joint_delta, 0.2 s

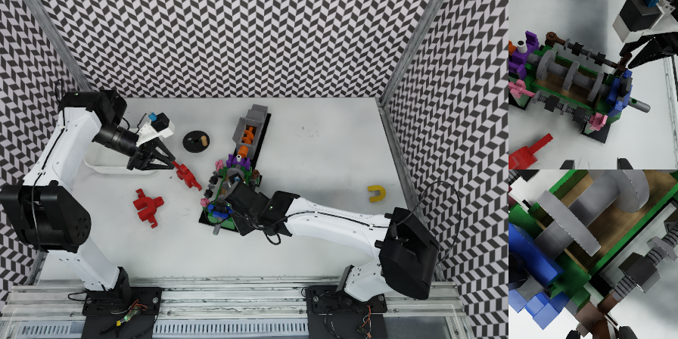R joints 60 84 56 -35 14 25, 209 -26 103, 42 26 -87, 51 -86 0, 21. L joints -2 101 98 -93 51 80, 295 167 241, -9 -78 -62, -97 -8 24, 24. Camera -119 -39 880, 52 -1 -85, -1 -100 1

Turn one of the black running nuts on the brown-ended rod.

R500500500500500500499 L502489486467502495501
